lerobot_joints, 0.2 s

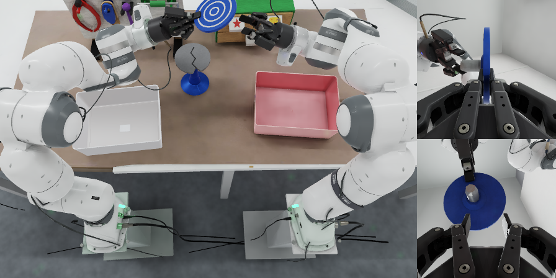R joints 19 2 -17 -131 110 70 56, 478 -116 395, -6 90 43, -99 -11 8, 51. L joints -13 4 -5 -124 -116 84 41, 503 24 402, -4 -91 41, -2 41 91, 10. Camera -192 -12 1110, 38 1 -92, 0 -100 -1
{"right_j1.pos": 18.6, "right_j2.pos": 2.1, "right_j3.pos": -17.4, "right_j4.pos": -131.1, "right_j5.pos": 109.5, "right_j6.pos": 70.1, "right_j7.pos": 55.9, "right_grip.pos": 58, "left_j1.pos": -13.3, "left_j2.pos": 4.4, "left_j3.pos": -5.4, "left_j4.pos": -123.6, "left_j5.pos": -115.9, "left_j6.pos": 84.4, "left_j7.pos": 40.7, "left_grip.pos": 12}

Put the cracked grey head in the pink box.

{"right_j1.pos": 17.5, "right_j2.pos": 7.2, "right_j3.pos": -18.2, "right_j4.pos": -128.0, "right_j5.pos": 107.2, "right_j6.pos": 65.7, "right_j7.pos": 49.5, "right_grip.pos": 58, "left_j1.pos": -10.6, "left_j2.pos": -0.6, "left_j3.pos": -2.6, "left_j4.pos": -127.8, "left_j5.pos": -107.5, "left_j6.pos": 84.8, "left_j7.pos": 37.2, "left_grip.pos": 0}
